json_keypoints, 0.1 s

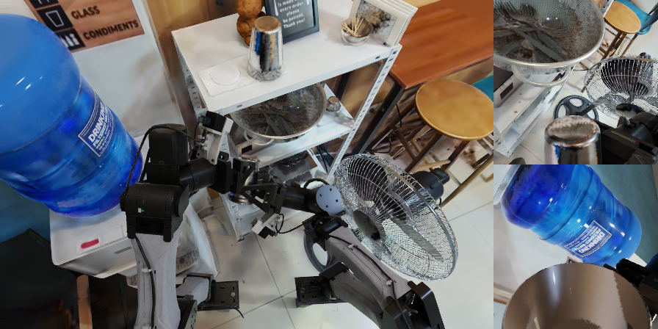R 201 54 -142, 18 95 24, -68 -6 73, 63. L 225 65 -63, 53 -65 -54, -58 -75 33, 73. Camera -83 47 458, 50 0 -87, -5 -100 -2
{"right": {"points": [179.8, -60.7, -171.4, 229.1, 56.3, -172.6, 172.5, 51.4, -112.2]}, "left": {"points": [161.2, 142.9, 1.6, 198.2, 29.8, -47.5, 252.2, 99.3, -78.3]}}

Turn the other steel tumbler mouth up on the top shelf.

{"right": {"points": [184.5, -75.3, -154.4, 225.1, 38.4, -138.4, 201.8, 34.3, -104.1]}, "left": {"points": [148.1, 152.4, 18.8, 187.2, 38.8, -27.9, 242.8, 108.9, -57.1]}}
